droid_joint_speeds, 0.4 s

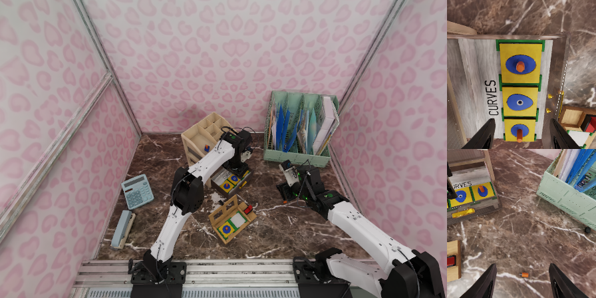R joints 20 63 40 -23 1 -7, 301 -198 152, 67 23 -71, 41 -91 9, 64. L joints -37 137 133 -79 2 5, 385 5 105, 6 -9 -99, -67 -74 2, 61. Camera -117 55 887, 64 1 -77, 0 -100 -1

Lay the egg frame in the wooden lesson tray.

[0.00, 0.00, 0.00, 0.00, 0.00, 0.00, 0.33, 0.00, -0.03, -0.16, 0.14, 0.00, 0.00, 0.35]
